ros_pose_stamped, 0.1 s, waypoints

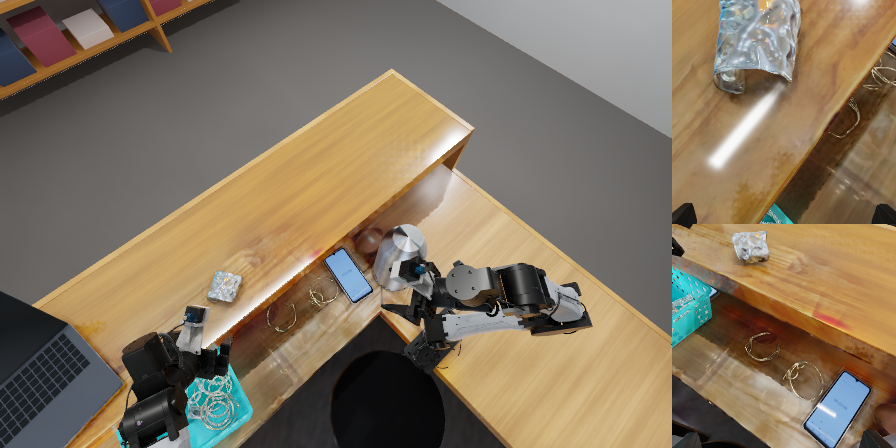R 146 -204 386, 72 47 -52, 54 -84 -1, 79. L 348 146 286, 40 -51 -76, -79 -61 -2, 90. Camera 68 21 1092, 34 -30 -89, -67 -75 0
right_pose: {position: {x: 0.1464, y: -0.2037, z: 0.3857}, orientation: {x: -0.836, y: -0.244, z: -0.471, w: 0.141}}
right_gripper: {position: 0.0785}
left_pose: {position: {x: 0.3482, y: 0.1463, z: 0.2860}, orientation: {x: 0.840, y: -0.418, z: 0.313, w: 0.146}}
left_gripper: {position: 0.0905}

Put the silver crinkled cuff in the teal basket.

right_pose: {position: {x: 0.1470, y: -0.2033, z: 0.3853}, orientation: {x: -0.837, y: -0.245, z: -0.469, w: 0.141}}
right_gripper: {position: 0.0793}
left_pose: {position: {x: 0.3886, y: 0.1230, z: 0.3050}, orientation: {x: 0.850, y: -0.394, z: 0.320, w: 0.143}}
left_gripper: {position: 0.0919}
